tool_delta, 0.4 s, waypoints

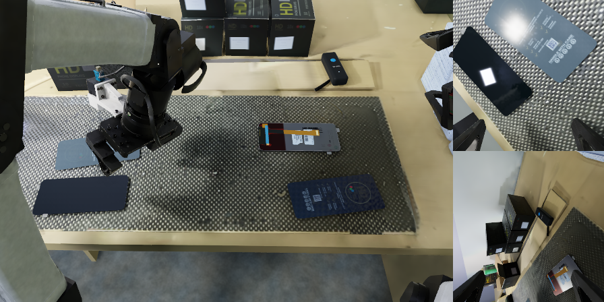R 310 363 443, -22 43 88, 31 88 -35, 93. L -169 492 373, -37 93 1, 65 25 72, 94. Camera 559, -1 79 62, 100 1 0

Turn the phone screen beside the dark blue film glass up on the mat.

R500500500500500500501 L474561465483496590501
